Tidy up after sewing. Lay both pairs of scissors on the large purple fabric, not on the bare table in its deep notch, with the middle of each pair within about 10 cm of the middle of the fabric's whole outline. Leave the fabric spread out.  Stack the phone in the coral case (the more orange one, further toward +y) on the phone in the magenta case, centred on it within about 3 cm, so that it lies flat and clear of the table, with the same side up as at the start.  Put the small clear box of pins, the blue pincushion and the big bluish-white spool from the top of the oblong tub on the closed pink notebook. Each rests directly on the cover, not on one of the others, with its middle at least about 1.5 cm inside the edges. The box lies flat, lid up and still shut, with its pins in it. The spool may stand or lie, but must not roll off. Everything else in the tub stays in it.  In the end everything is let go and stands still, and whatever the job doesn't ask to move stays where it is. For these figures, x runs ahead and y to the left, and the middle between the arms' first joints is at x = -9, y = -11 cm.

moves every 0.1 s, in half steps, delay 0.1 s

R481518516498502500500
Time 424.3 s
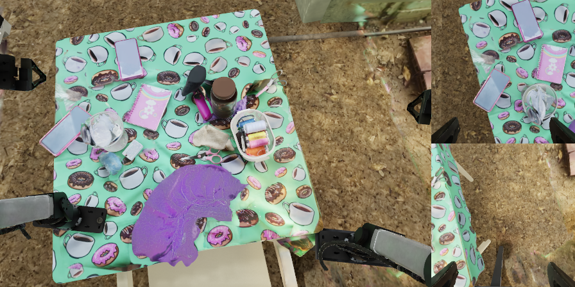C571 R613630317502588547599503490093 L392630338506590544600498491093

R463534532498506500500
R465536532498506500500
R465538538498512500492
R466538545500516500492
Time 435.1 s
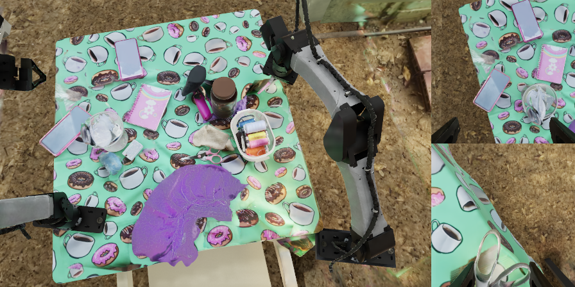C571 R552692378516593533590500457055 L392630338506590544600498491093

R501510494
R501510494
R502510496
R502508496
R500508496
R500508496
R499474490
R496438484
R491410467500500502500
R485398449502500502500
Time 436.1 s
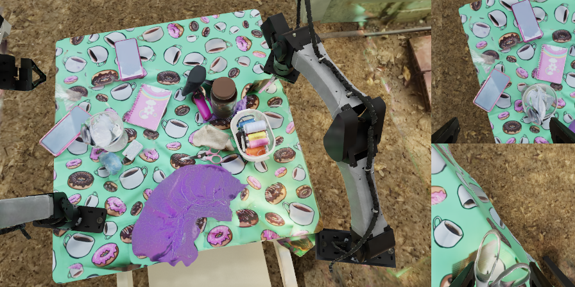C571 R552685378515593534590501457055 L392630338506590544600498491093

R479420428
R474432422500498500500
R472450422504500502500
R475462424
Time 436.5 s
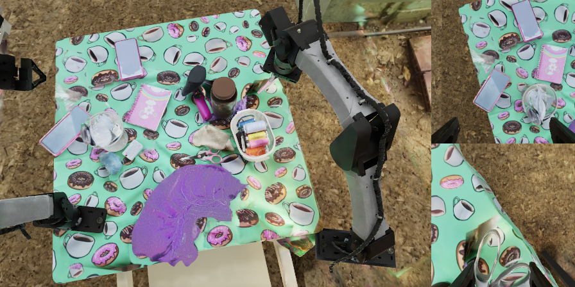C571 R548675366515594532591500459055 L392630338506590544600498491093

R469468429508504503500
R462468435513504505500
R467472447512504503500
R467474449512504503500
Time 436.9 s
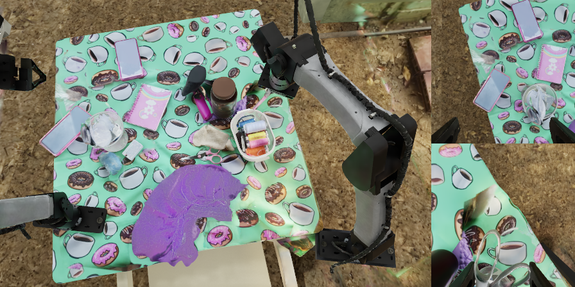C571 R542672352513594531592500461055 L392630338506590544600498491093

R465478447512504503500
R462482435510504501500
R469482453510506501500
R467486455510506501500
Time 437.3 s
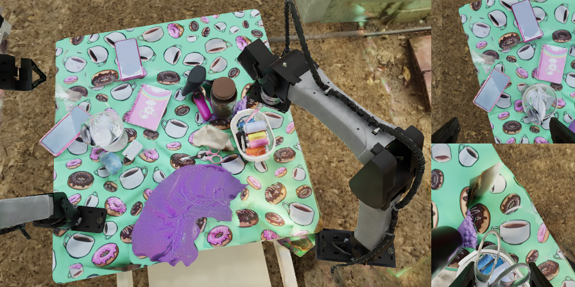C571 R535670342511594533593502462055 L392630338506590544600498491093

R467492451508508501500
R462496439508506499500
R469492453508506501500
R467494451508506501500
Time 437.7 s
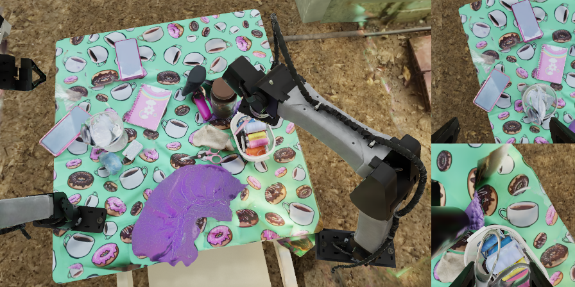C571 R528671333510593535593504463055 L392630338506590544600498491093

R467498451506506499500
R460502444506506499500
R469502453506506497500
R471508449504506498500
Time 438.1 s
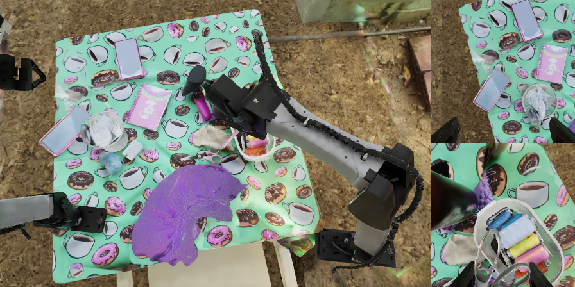C571 R521671326508593536593506463055 L392630338506590544600498491093

R475516446504508496500
R468522439501508494500
R477520450501506492500
R475526448501506492500
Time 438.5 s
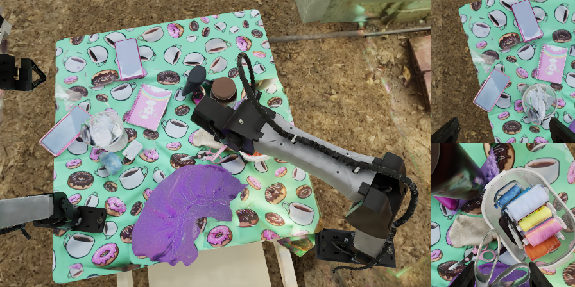C571 R513672315506593536593508464055 L392630338506590544600498491093

R473534450501506490500
R466540443501506488500
R473536454501506490500
R471534453501506490500
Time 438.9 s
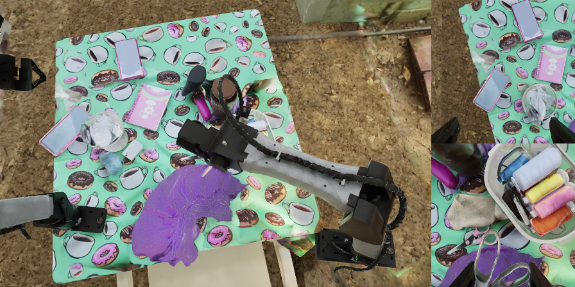C571 R506675306507593535593506464055 L392630338506590544600498491093

R473534450501508490500
R466540443501506490500
R477538454501506488500
R479542450501506488500
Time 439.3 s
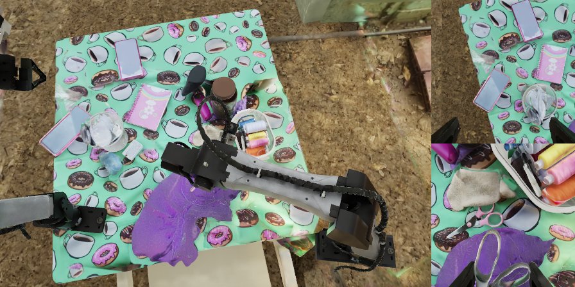C571 R500679297508594534593505464055 L392630338506590544600498491093

R479542450501506488500
R477546446501506488500
R486540457501504488500
R495548466501504488500
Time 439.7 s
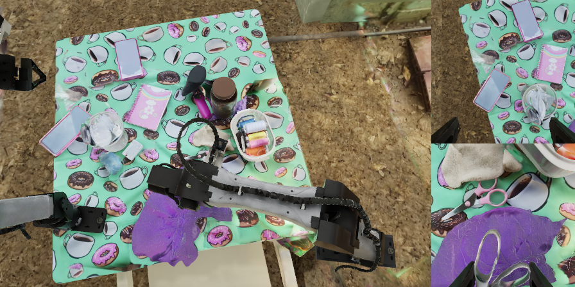C571 R494684288510594534593504463055 L392630338506590544600498491093

R502550480501506490500
R503552486501506490500
R503556488501504490500
R505550489501502490500
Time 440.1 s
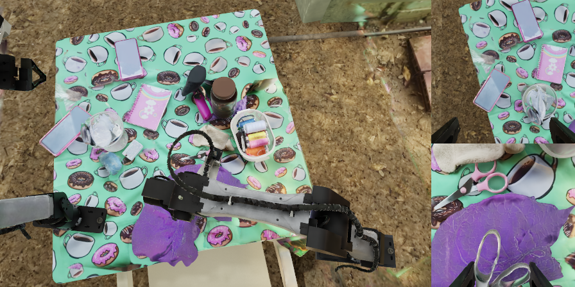C571 R493688286511594533592503462055 L392630338506590544600498491093

R507548491501502490500
R508544495501502492500
R510546497501502492500
R510548497501502490500
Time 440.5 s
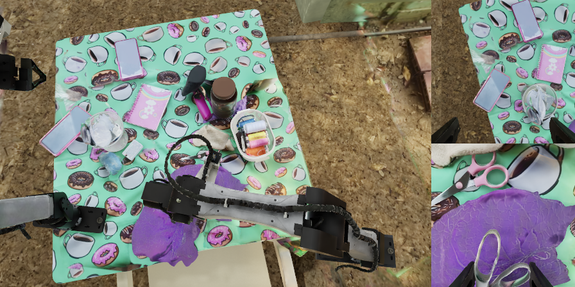C571 R493691285511594533592503462055 L392630338506590544600498491093

R510548497501502490500
R510546497501502492500
R512540497501500492500
R512534497501500492500
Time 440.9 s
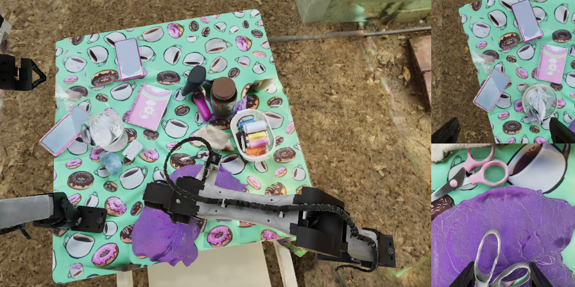C571 R493694285512594533592502461055 L392630338506590544600498491093

R508526497501500492500
R508524497501500492500
R510524497501500490500
R510522497501500492500
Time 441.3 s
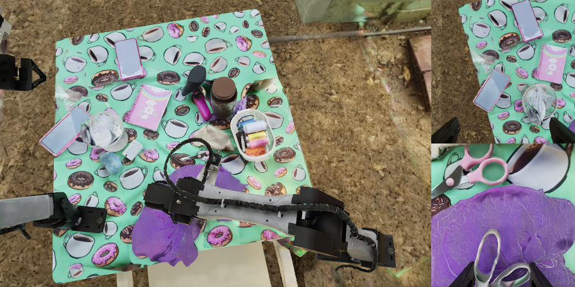C571 R493695285512594533592502461055 L392630338506590544600498491093

R508514497501500494500
R508504499
R504500502
R504500504
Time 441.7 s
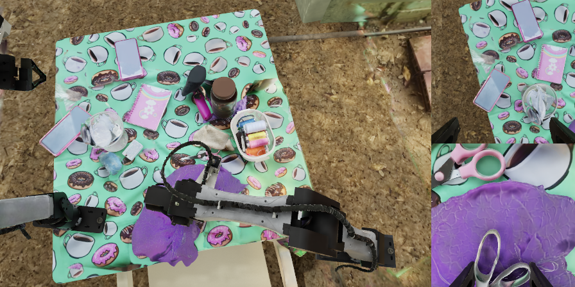C571 R493697284514593533592500461055 L392630338506590544600498491093

R504500504
R504500502
hold
hold
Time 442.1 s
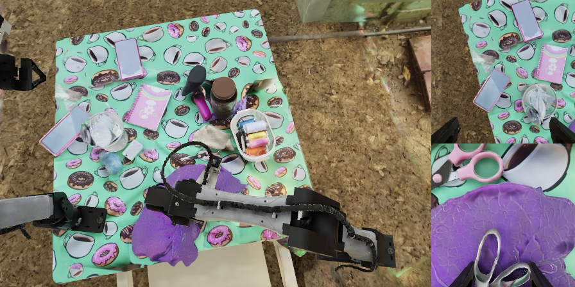C571 R494698285515593534592499461055 L392630338506590544600498491093

hold
hold
R500498500500500500514 L494528497498508502500
R500498500500502500512 L485558493496516502500
R500498500500502500507 L487554493496516502500
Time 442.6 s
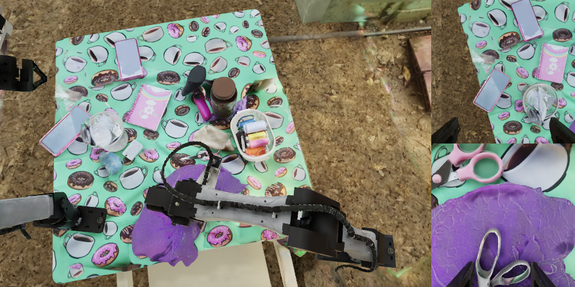C571 R494698285515593534592499461063 L392633338506590542599498490093

R500476500 L485552495500520502500
R500454500 L486550499506524503500
R498434500 L483566494502528504500
R510428501 L482570496502530504500
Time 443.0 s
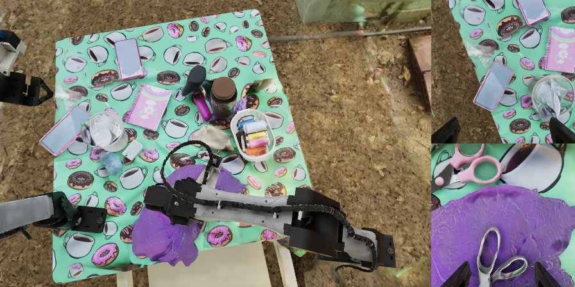C571 R493694285515593534592499461067 L388647335509593536598498481093

R528430499498500502500 L484570502504534504500
R540430498 L484570500504536504500
R542430498497498506500 L484568500506536503500
R542438498497498508500 L484568502506538501500
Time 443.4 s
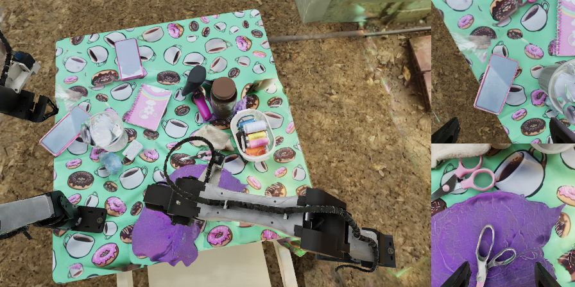C571 R497687284516593534592499461067 L385661333512594531594498467093

R544452500497498506500 L484570502504536502500
R542460500495498509500 L484576502504536500500
R538464498495498511500 L484582500502536500500
R536464498495498513500 L482582500502534500500
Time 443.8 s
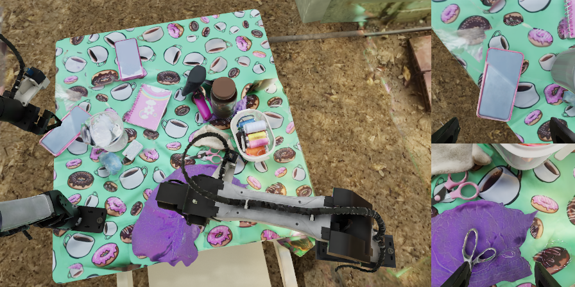C571 R506682284517593533592497461067 L382674331516595527589498454093

R538460496493496515500 L484576500504532500500
R546460494494496517500 L484574502504532500500
R553462491492496517500 L492548503506524497500
R553462489492496517500 L499522506506516497500
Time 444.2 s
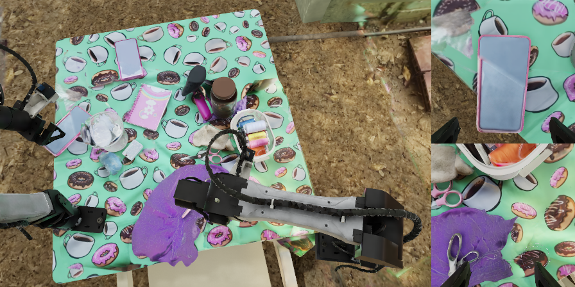C571 R516678283515594532592498461067 L378687330519595524582498442093

R551466489492496517500 L503502506506510497500
R553472487492496517500 L506498503504506496500
R555476485492496517500 L508500499501504494500
R555476485492496517500 L508500497501502494500
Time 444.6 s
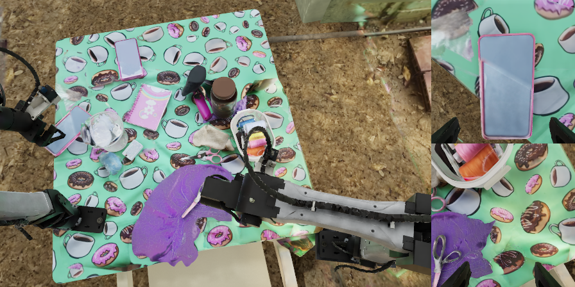C571 R528675282512595530592501461067 L378687331519595526579500439093

R555476485492496517500 L508500495
R555478485492496517500 L506502495
R557480484492496517500 L506502495
R557480484491496515500 L504502496
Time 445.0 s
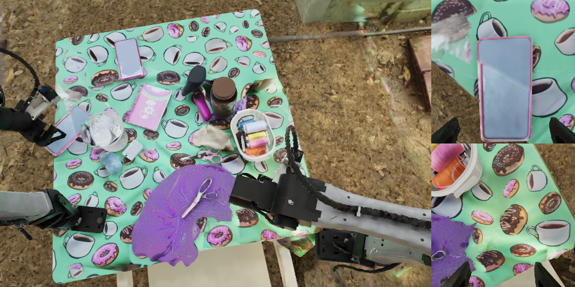C571 R539672280508596528592504461067 L379687331521594526579500439093

R535486489493494513500 L502500496
R531488489493494511500
R533492487493494509500
R537492488493496509500
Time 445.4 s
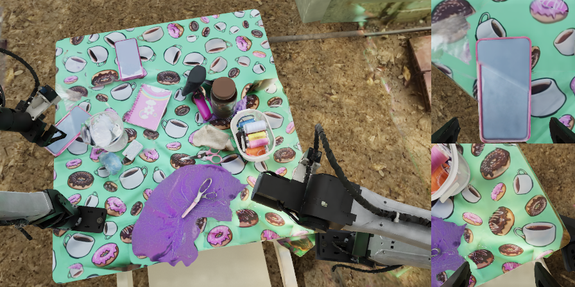C571 R546671279504596527592507461067 L379687331521594526579499439093

R527490487493494509500
R521490490493494507500
R517494488493494507500
R519496490493496507500
